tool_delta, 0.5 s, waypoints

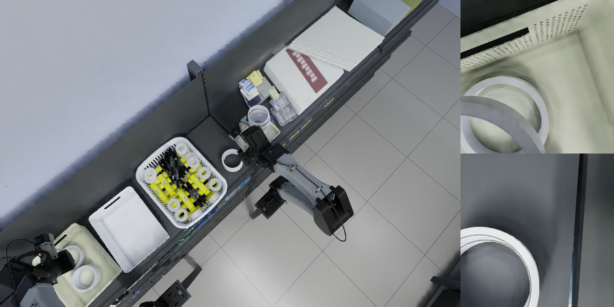R 55 1001 331, -38 86 34, 67 0 75, 30. L -576 980 -69, -19 92 34, 89 2 45, 9. Camera 1083, 0 95 30, 100 0 0

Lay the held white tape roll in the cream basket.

R494496548500496501501 L485504555498497499491
